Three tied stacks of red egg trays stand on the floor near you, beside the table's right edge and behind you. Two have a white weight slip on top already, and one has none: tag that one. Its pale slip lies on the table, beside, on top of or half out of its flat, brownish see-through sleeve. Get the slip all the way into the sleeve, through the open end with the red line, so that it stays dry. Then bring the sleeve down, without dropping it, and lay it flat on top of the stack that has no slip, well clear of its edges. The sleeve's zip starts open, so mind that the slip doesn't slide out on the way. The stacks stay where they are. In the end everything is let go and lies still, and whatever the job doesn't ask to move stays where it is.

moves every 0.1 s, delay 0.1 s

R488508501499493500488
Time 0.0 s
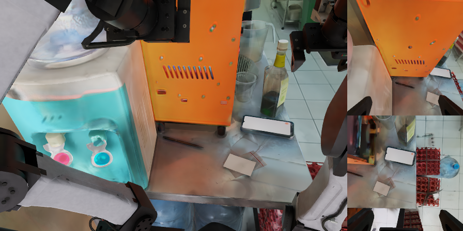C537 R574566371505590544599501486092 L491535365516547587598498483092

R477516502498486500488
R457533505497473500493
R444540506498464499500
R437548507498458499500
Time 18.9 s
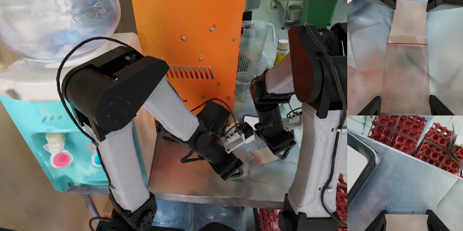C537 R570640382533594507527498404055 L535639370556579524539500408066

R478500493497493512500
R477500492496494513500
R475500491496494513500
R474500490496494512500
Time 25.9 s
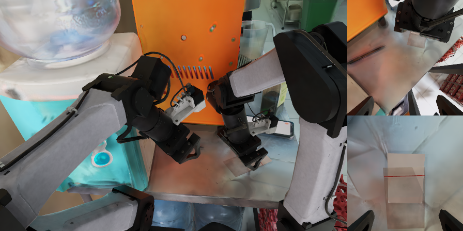C537 R542634372526596509539499408092 L501602356545582535561500421086

R499520501
R499521500499498500495
R500522500499498500495
R500522499499498500495
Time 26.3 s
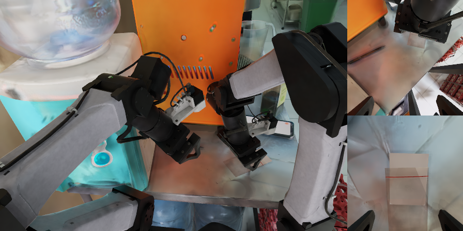C537 R542635373525596511539500408089 L501602356545582535561500421086

R500520499
R500517499499498500495
R500516499498498500495
R500515499498498500495
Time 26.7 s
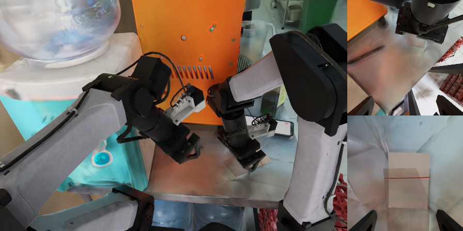C537 R542637373525596511539501408083 L501602356545582535561500421086

R500515498498498500495
R500514499498498500495
R500512498498498500495
R500507500499499500495
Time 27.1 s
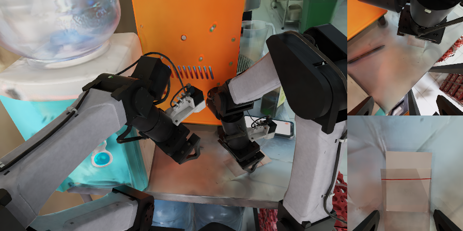C537 R542639372525596510540499408075 L500602356545582535561500421086

R499503500500499501495
R500502500500500500495
R500502499499500500495
R500502498499500500495
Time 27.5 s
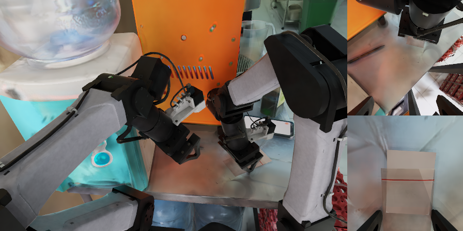C537 R542640373525596511541500409068 L500602356545582535561500421086

R500502497499500500495
R500502497499500500495
R500502497499500500495
R500502497499500500508
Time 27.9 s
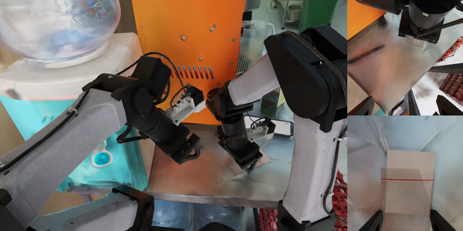C537 R542640373525596511541500409066 L500602356545582535561500421086

R503498499
R505495500500499498500
R509489502501498496500
R512482504502497494500
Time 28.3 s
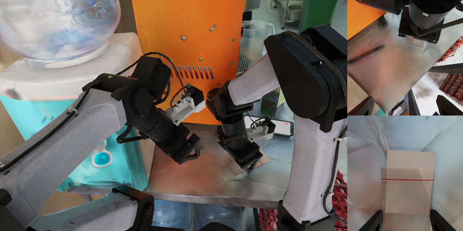C537 R542640373525596511541500409066 L500602356545582535561500421086

R514479505502498493500
R516476506503498492500
R513476506503499494500
R510477506504500495500
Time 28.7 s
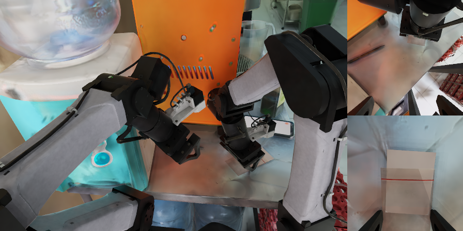C537 R544640373528595511544497410066 L500602356545582535561500421086

R508478507504500497500
R507479507504501497500
R506479507504501498500
R506479506504501498500
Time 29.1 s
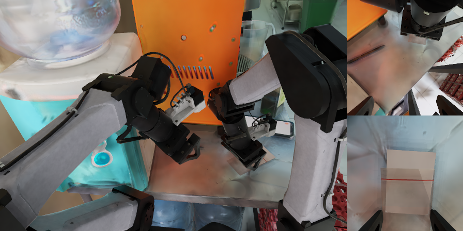C537 R545639373530595511545497411066 L500602356545582535561500421086

R505482506504501498500
R503489503
R502497500
hold
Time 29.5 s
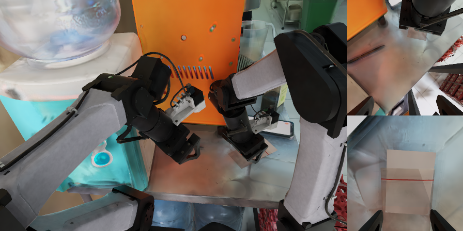C537 R546634375531594515544500410066 L500602356545582535561500421086

hold
hold
hold
R508495503502498495500
R517488505505497490500
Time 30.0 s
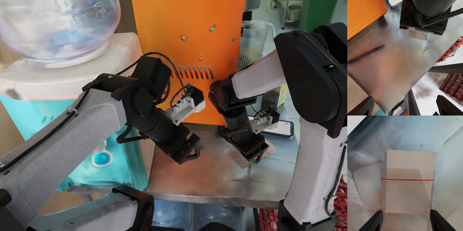C537 R546634375532593515544499410066 L500602356545582535561500421086

R535476509510494482500
R549467513515491475500
R561465517518489470500
R565466523520488467500
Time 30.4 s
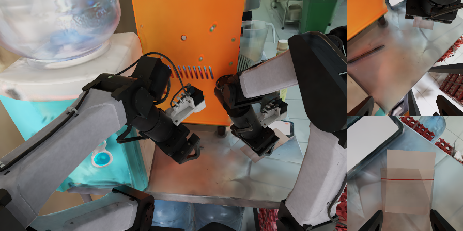C537 R557627376546586524549499413066 L500602356545582535561500421086

R568469530521486467500
R568469537523485468500
R568473543525484470500
R567473550526482472500
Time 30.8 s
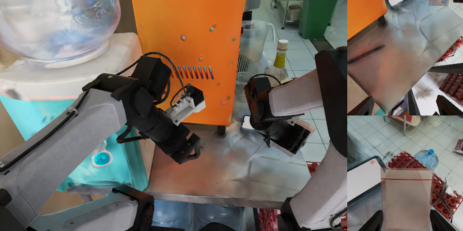C537 R579623378564566539556494418066 L500602356545582535561500421086

R568473555528480474500
R572478558529478475500
R574481561529476476500
R577480563531474476500
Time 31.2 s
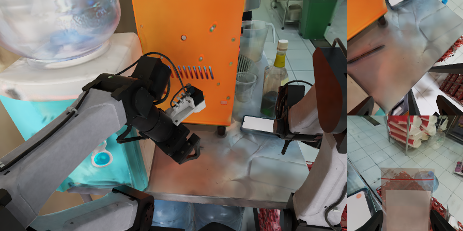C537 R598623386570550550561493421066 L500602356545582535561500421086

R574479563531473477500
R571474564532473477500
R552465560530475478500
R526458550526477480500
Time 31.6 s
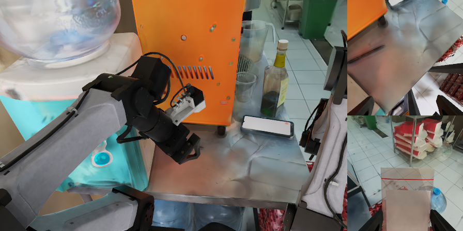C537 R623632396569538562568497427066 L500602356545582535561500421086

R500457536520480484500
R491466525516484488500
R490476516512489492500
R492482511510491493500
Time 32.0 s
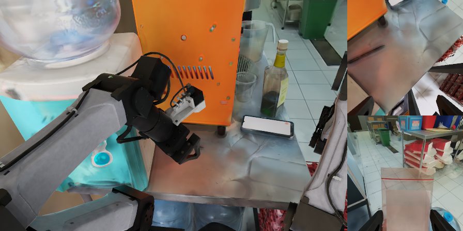C537 R628626405563523574576499435066 L500602356545582535561500421086

R493483510509493494500
R493483509508493494500
R495483508508494494500
R496482506508496495500
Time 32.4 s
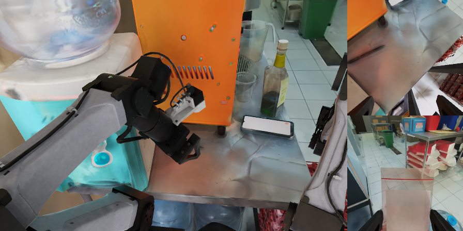C537 R627626406561521577579500438066 L500602356545582535561500421086

R499484504507498495500
R500486502505499496500
R501490501504500497500
R501494500
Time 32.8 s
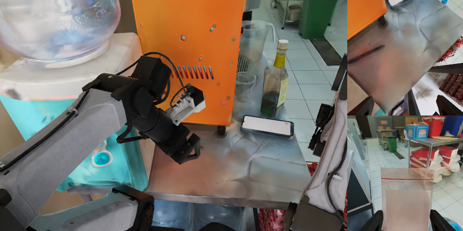C537 R626623408558515580581500441066 L500602356545582535561500421086

R501497499
hold
R500502499
R501503499
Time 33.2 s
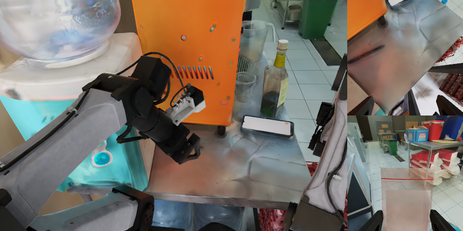C537 R626621408559512580581500441066 L500602356545582535561500421086

R501502499
R501503499
R501502499
R500502499
R500502499
R501502499
R507514502496501503500
R513525505494501505500
R523549510488500509500
R528569513482500514500
R522585511476499518500
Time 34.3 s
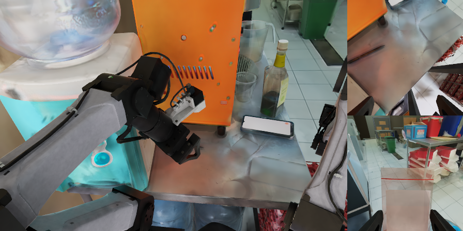C537 R632628410560517578579500439066 L500602356545582535561500421086

R513593508472497522500
R499596502468497525500
R491599496465497528500
R484599491463497530500
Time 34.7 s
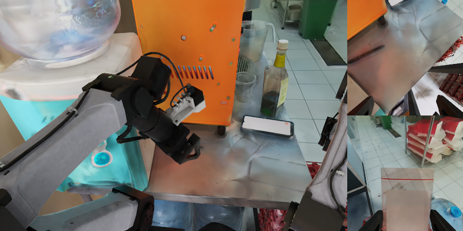C537 R640651414556544571579499438066 L500602356545582535561500421086

R480599486462497531500
R476602483461498531500
R471604479461498531500
R468601476463498529500
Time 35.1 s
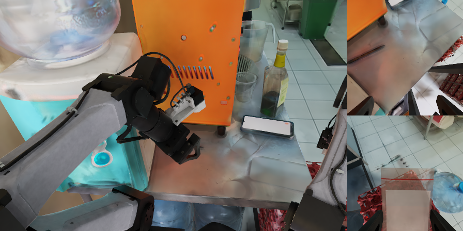C537 R641676415542574553579500439066 L500602356545582535561500421086

R466596473466498527500
R466576474472498522500
R468557476477499518500
R472533479483499513500
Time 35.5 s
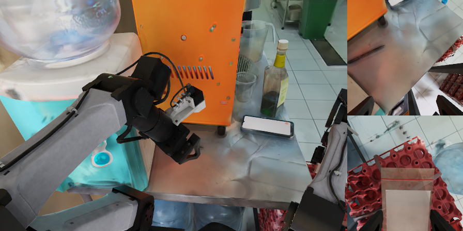C537 R639699414527590535579500439066 L500602356545582535561500421086

R477517485488499509500
R481509488491499507500
R483508490493500506500
R485507491494500505500
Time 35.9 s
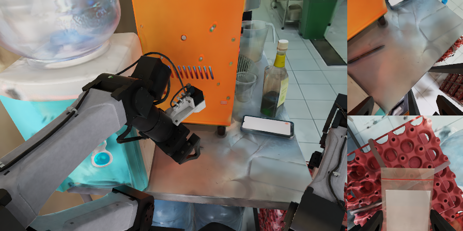C537 R635706411520594527580500440066 L500602356545582535561500421086

R484508491494500505500
R486507492495499504500
R489506493496500503500
R494505494497501502500
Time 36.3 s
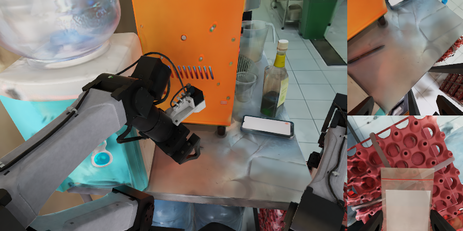C537 R633706410517596524581500441066 L500602356545582535561500421086

R497504495
R499502496
hold
R502499500
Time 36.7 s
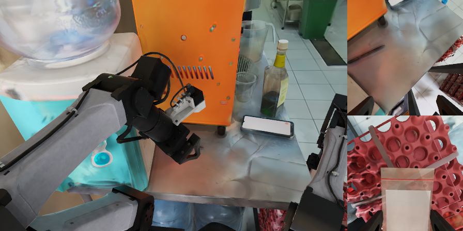C537 R631707409516596522580501441066 L500602356545582535561500421086

R502499500
R502499500
R502499500
hold
R501509500
R501519500
R501529500
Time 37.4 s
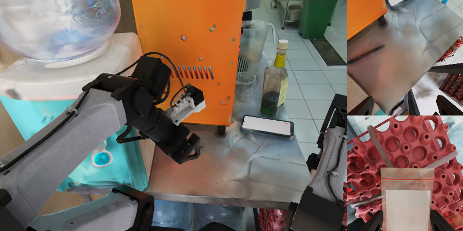C537 R631708409516596522580500440066 L500602356545582535561500421086

R500534500
R501531501
R503526504
R504517505
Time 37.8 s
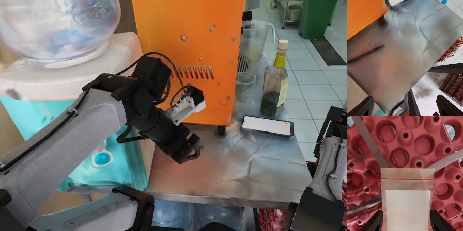C537 R630719407515597520580500440066 L500602356545582535561500421086

R504510506
R503505505
R504503506
R504502506
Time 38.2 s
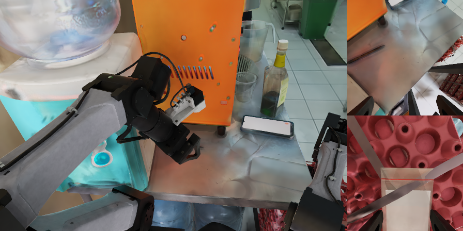C537 R630724407515597520580500440066 L500602356545582535561500421086

R503502505
R502501504501499500515
R501500503501499500515
R501500502501499500510
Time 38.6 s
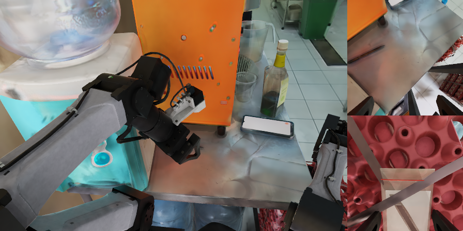C537 R631725408516596521580500440076 L500602356545582535561500421086

hold
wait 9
R500488502
R501477502
R501455501
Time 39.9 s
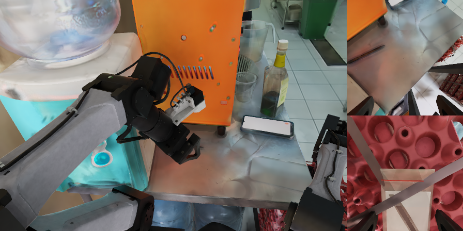C537 R631725408516597521580500440081 L500602356545582535561500421086

R503432504
R510422514504500497500
R516421522506500495500
R514443518505500496500
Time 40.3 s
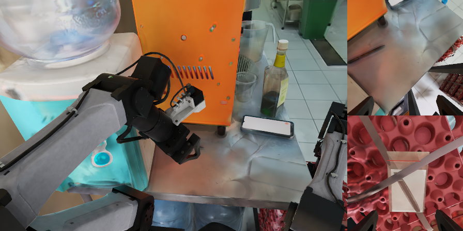C537 R629713405513597518580500440081 L500602356545582535561500421086

R506467508
R501484501
R499488499
R500487499
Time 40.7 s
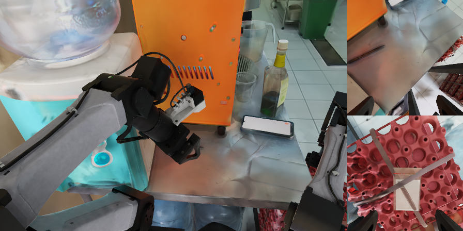C537 R632705409516596522580500440081 L500602356545582535561500421086

R500487499
R502486501
R505484506
R506486507502500498500
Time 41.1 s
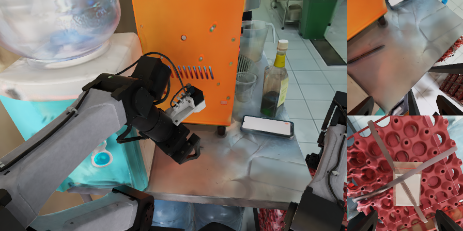C537 R630705407515597520580500440081 L500602356545582535561500421086

R504491505
hold
R499504498
R498504498
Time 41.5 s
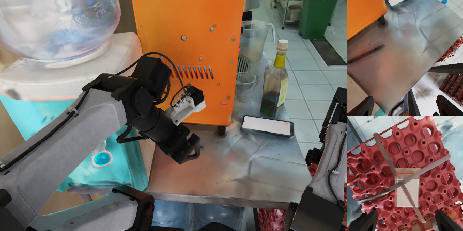C537 R632701409516596522580500440081 L500602356545582535561500421086

R498504498
R498504498
R498504498
R498504498
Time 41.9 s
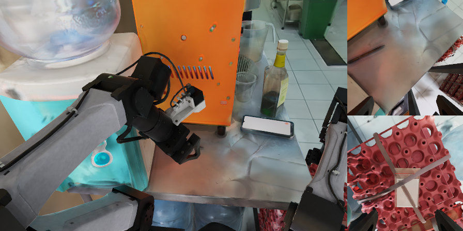C537 R632701409516596522580500440081 L500602356545582535561500421086

R499504498
R499504498
R499504498
R498504498
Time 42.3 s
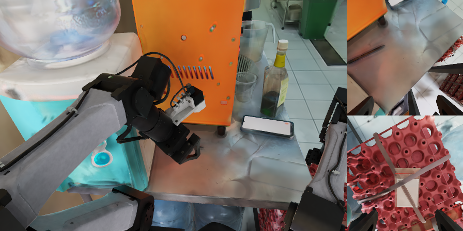C537 R632701409516596522580500440081 L500602356545582535561500421086

R499504498
R498504498
R498504498
R498503498
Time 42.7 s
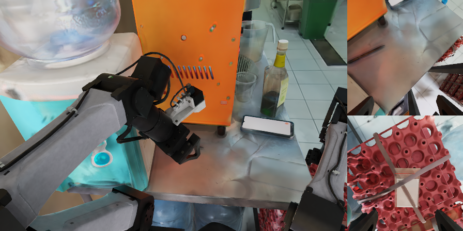C537 R632701409516596522580500440081 L500602356545582535561500421086

R499503498
R499503498
R499503498
R499503498
R498503498
done
